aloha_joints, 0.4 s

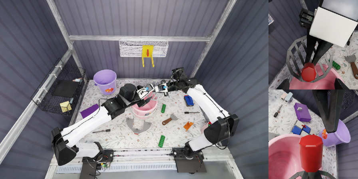R joints 18 89 89 -51 -54 -84, 313 -65 326, 12 89 -44, 80 17 58, 8. L joints -51 73 71 -16 1 22, 267 -22 358, 59 -74 -32, -80 -49 -35, 62. Camera -141 71 878, 64 -2 -76, -2 -100 1
[-0.896, 1.275, 1.237, -0.280, 0.013, 0.388, 0.67, 0.315, 1.550, 1.556, -0.889, -0.946, -1.474, 0.09]

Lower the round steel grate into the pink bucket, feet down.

[-0.901, 1.350, 1.298, -0.246, -0.008, 0.380, 0.68, 0.315, 1.550, 1.556, -0.890, -0.944, -1.474, 0.00]
